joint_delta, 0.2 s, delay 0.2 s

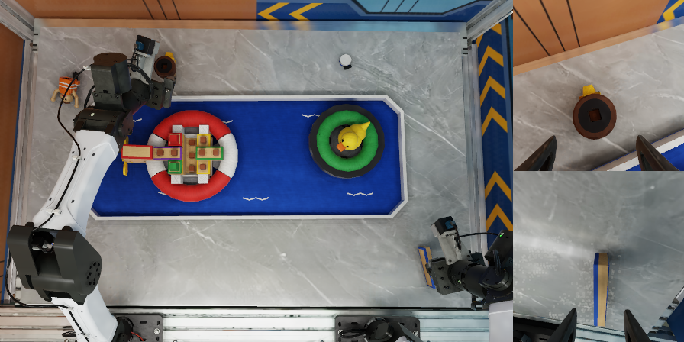R joints -36 77 48 -62 0 -50, 165 -429 68, 1 -1 -100, 23 -97 1, 42. L joints -6 132 104 -18 10 11, 602 219 76, 66 -23 -71, -34 -94 -1, 77. Camera 301 -10 860, 10 -1 -100, 1 -100 1

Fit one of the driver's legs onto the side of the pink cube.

R491528446570509511499 L494559559508494487501
